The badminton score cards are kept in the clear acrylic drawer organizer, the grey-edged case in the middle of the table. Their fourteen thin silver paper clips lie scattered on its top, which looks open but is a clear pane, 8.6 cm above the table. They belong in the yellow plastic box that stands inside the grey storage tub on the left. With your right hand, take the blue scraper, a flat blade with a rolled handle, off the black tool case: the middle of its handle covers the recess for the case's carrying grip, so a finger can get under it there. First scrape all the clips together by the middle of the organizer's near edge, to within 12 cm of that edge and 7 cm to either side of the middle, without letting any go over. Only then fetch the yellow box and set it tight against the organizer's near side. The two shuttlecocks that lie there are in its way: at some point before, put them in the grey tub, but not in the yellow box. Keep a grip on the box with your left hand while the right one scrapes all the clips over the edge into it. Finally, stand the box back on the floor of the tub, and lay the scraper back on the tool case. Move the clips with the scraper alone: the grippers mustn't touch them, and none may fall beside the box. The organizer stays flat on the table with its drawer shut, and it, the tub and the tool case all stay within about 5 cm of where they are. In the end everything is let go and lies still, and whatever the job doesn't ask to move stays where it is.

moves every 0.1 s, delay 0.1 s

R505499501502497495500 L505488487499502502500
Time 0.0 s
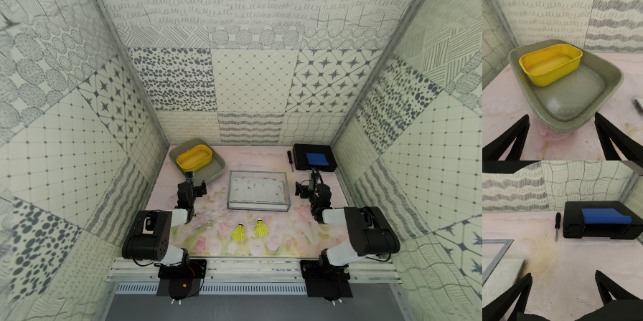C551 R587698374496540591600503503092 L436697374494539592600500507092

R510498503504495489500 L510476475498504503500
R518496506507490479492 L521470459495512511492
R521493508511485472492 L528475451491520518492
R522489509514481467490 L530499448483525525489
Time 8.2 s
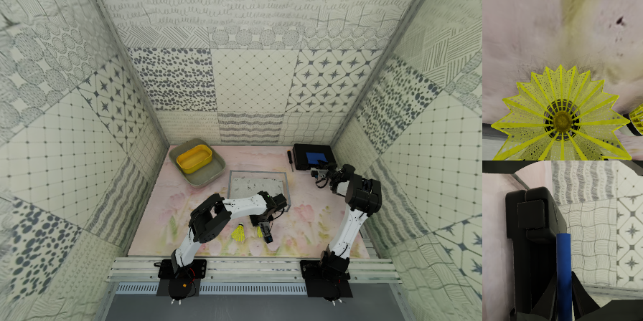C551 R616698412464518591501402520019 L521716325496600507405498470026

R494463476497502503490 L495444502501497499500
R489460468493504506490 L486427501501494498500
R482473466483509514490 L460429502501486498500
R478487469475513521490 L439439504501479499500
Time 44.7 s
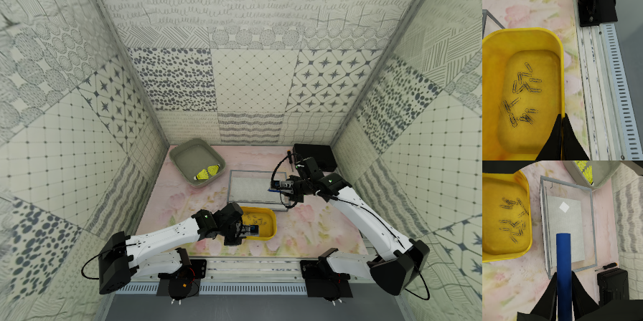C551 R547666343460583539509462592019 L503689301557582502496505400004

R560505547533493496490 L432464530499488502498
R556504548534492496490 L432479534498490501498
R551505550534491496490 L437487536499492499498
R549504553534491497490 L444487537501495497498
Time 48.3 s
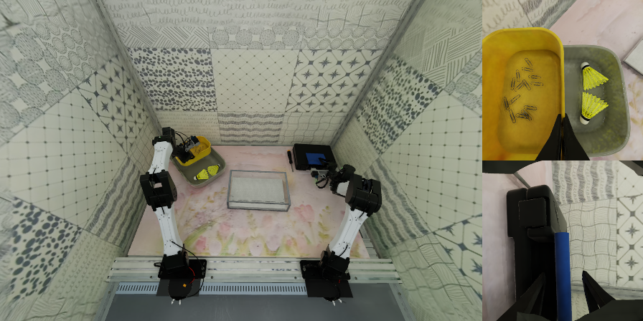C551 R616699412464518591501402520054 L430687408540583540566505425004

L502502500
L502502500
L502502501
L501502501
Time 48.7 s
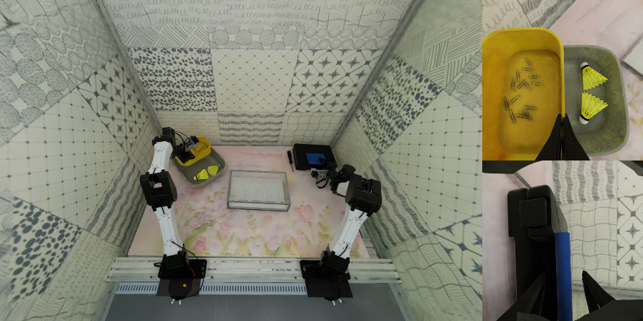C551 R616700412464518591501402520054 L430687407540582540565505425004

L501502501
L501504500
L501505500
L500505500
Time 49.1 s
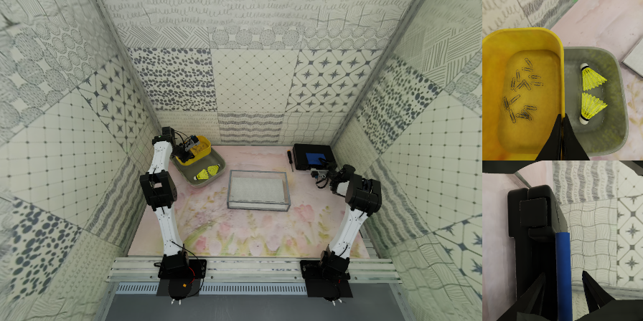C551 R616700412464518591501402520054 L431686408540582540565505424004

L500505500
L500505500
L500505500
L500504500
L500503500
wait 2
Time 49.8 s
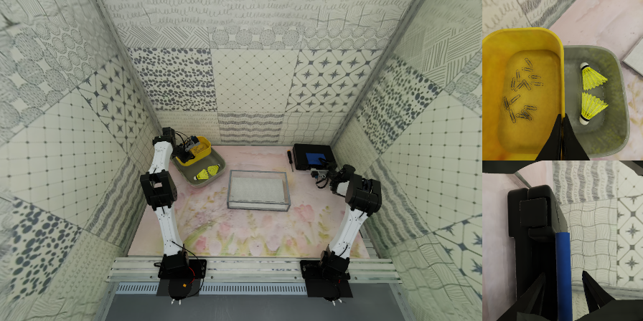C551 R616700412464518591501402520054 L431687408541582540565504424004

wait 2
R504497490 L500511500
R508496479 L500523500
R510493469 L500536500
R515486463 L500538500
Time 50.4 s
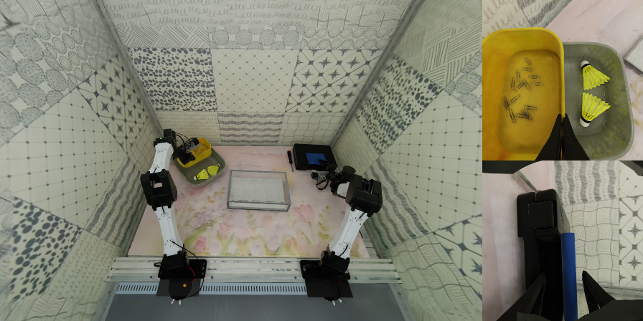C551 R617701409463520591502402522054 L431692407541583538565502424004

R516479462503499499500 L499529505504500501498
R514476461504498498500 L498522507505499501498
R512466460504498498500 L498517508506499501498
R511459459503497498500 L498517506505500501498
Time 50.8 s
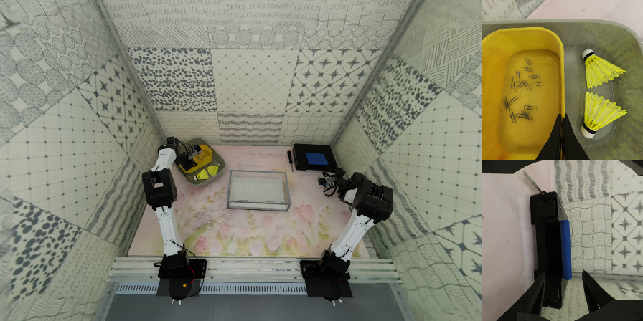C551 R623698397465519592503402522054 L431703406541583537565501424004

R508459465502497499500 L499512504503499501498
R505466471501497500500 L499508501
R499486481499497502500 L499505499499499501514
R495501488497497503500 L498504498499499501513
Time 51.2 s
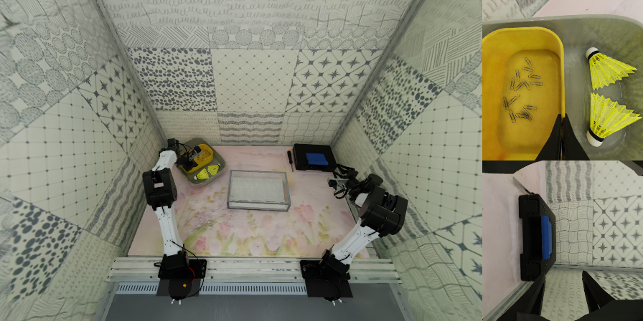C551 R628683387466515593499401516054 L431705408542582540565504424004

R494507493496498503500 L498503498499498501529
R496505494497498502500 L498502498499499501519
R497503495 L498503498499499501511
R497502496 L498503497
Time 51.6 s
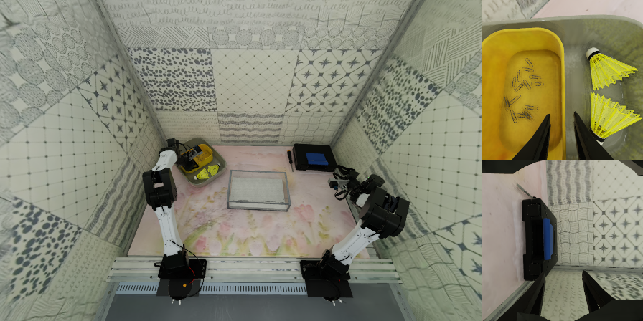C551 R627684386464517592500402518054 L431705408542582540565505424033

R498500496 L499503497
R499499497 L499503497
R500498498 L499503497
R500498500 L498502497
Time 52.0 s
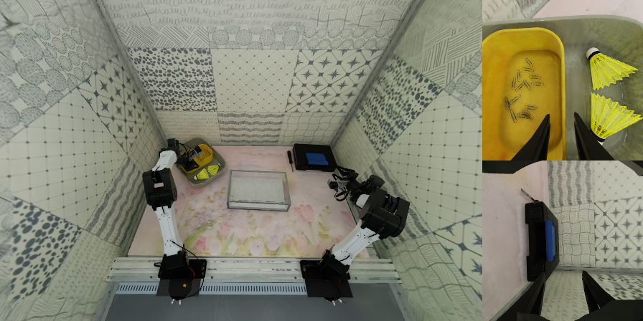C551 R627684385463518591501402519054 L431705408542582540565505424034

L498501498
L498500499
hold
hold
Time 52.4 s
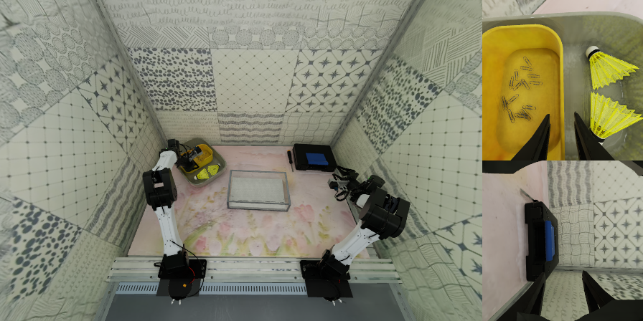C551 R627684385463517591501402519054 L431706407541582540565504424034

L499498500
L499497500
L500497500
L500497500
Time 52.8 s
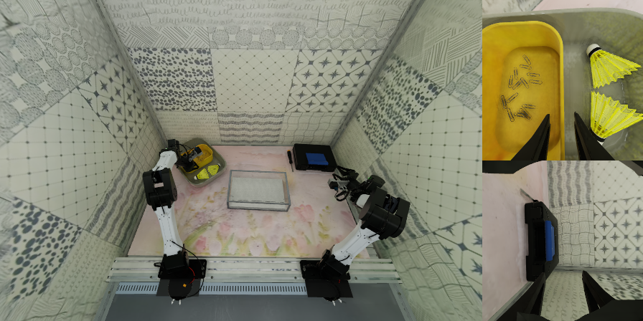C551 R627684385463517591501402519054 L431707407541582539565504424034

L500497500
L500497500
L500497500
L500497500
L500498500
L501497500
L501498500
L500498500
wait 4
L495489495
L490478490
L484465483
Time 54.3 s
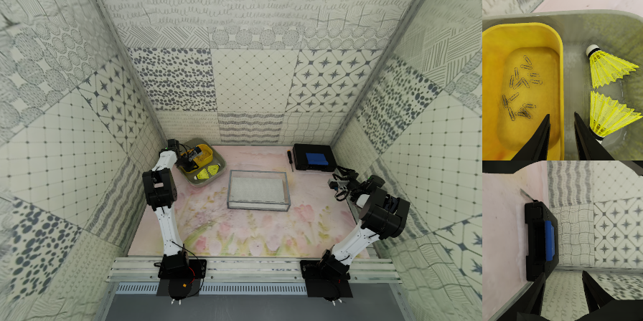C551 R627684385463517591501402519054 L431705406541583539565504424034

L477457479
L482454473
L490453468
L510461458500503498500
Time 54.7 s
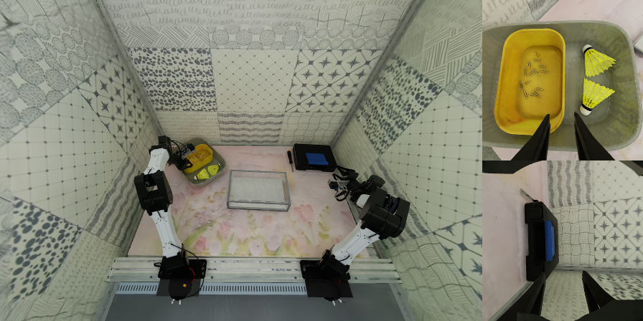C551 R627684385463517591501402519054 L424693401538583541567506426034

L524470450499503497500
L528482453497503497500
L525487464498502497500
L518495483499502498500
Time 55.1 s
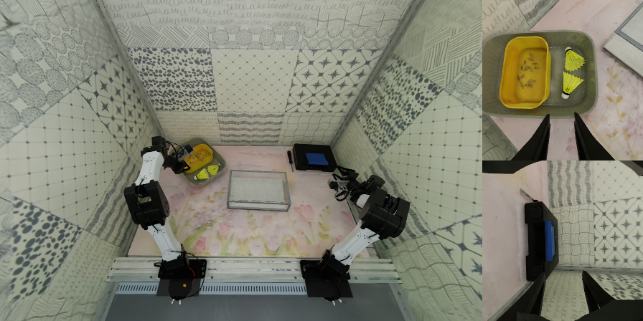C551 R627684385463517591501402519054 L428681386538583542567507426034

L510503492498501497500
L504506499498501498500
L503507500498501498500
L503507501
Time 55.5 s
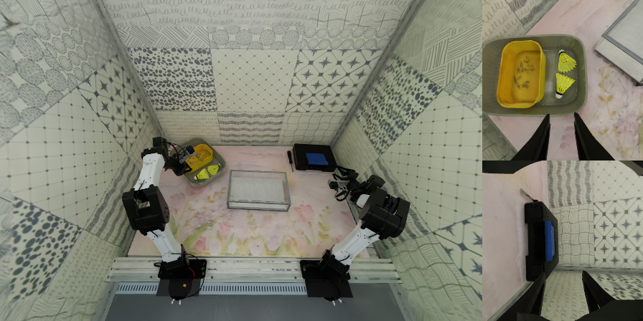C551 R627684385463517591501402519054 L431679383539582542566507425034

L503507501498501498500
L503507500498501498500
L503507500
L503507500
L502506501
L501505500
L501502500
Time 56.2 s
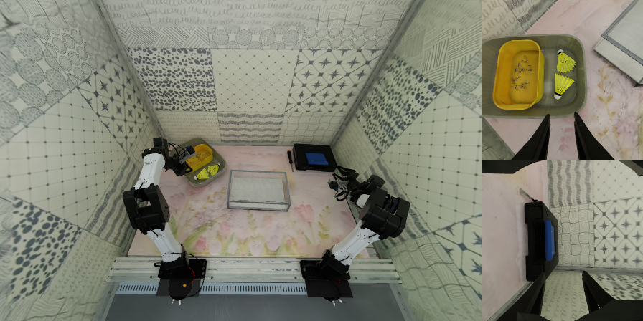C551 R627684385463517591501402519054 L431681383540582540566504425034

hold
hold
hold
hold
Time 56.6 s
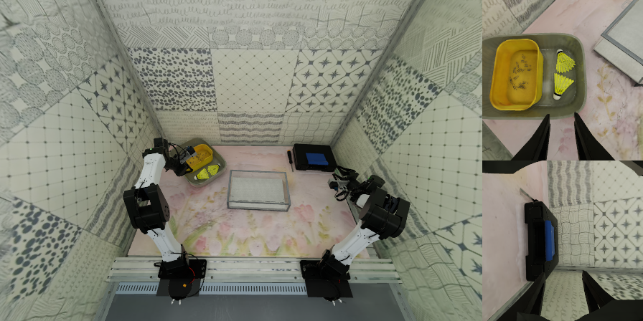C551 R627684385463517591501402519054 L432681383541582540566504425034

hold
hold
hold
hold
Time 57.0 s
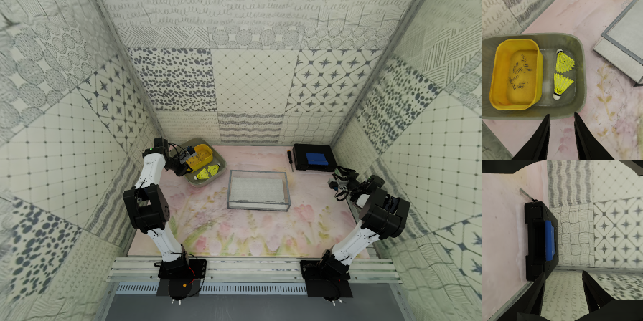C551 R627684385463517591501402519054 L432681383541582540566504425034

hold
hold
hold
hold
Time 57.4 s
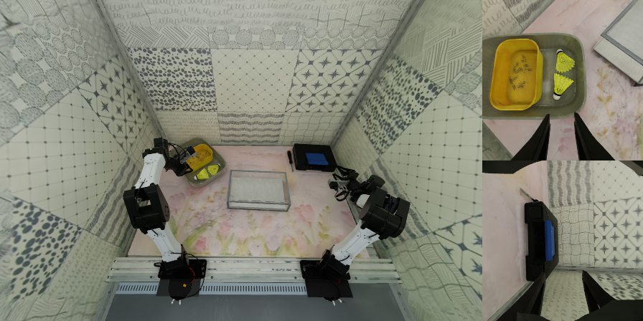C551 R627684385463517591501402519054 L432681383541582540566504425034

done
